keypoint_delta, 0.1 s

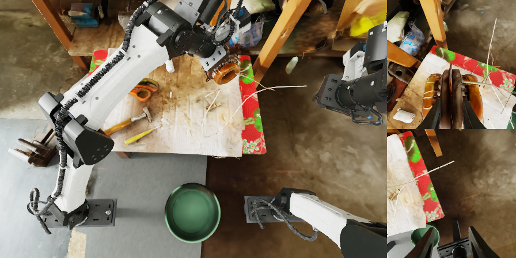R 351 443 253, 13 92 37, 95 0 -31, 45. L 105 462 397, 60 72 35, 44 6 -89, 27. Camera 1039, 5 93 36, 100 -6 0

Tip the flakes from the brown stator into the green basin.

R500500500496500501504500499 L501502501488498526513501477
